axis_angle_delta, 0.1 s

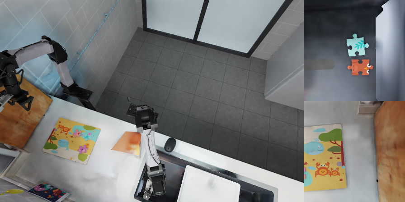R 275 -295 500, 47 1 -88, -1 -100 -2, 92. L 366 455 200, 20 -1 -98, -6 -100 0, 68. Camera 392 458 1323, -41 -15 -90, -34 94 0

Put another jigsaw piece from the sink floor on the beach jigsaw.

right position: 0.0 0.0 0.0
left position: 0.6 0.0 -5.5; rotation: -0.27 -0.64 0.72 2.3; gripper: 6.7
